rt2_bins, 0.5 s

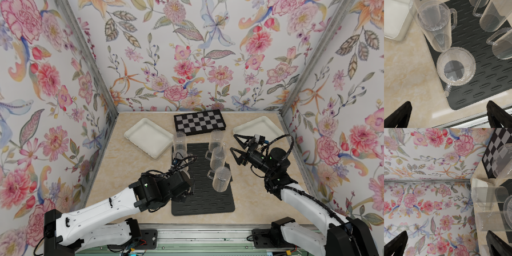R 318 -128 264, 71 71 -2, -2 -1 -100, 92. L 166 128 190, 55 -14 -82, -30 -95 -4, 91. Camera -121 59 901, 64 -1 -77, -1 -100 0

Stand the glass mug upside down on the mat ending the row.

0 128 128 128 128 128 128 0 128 128 128 128 127 129 1
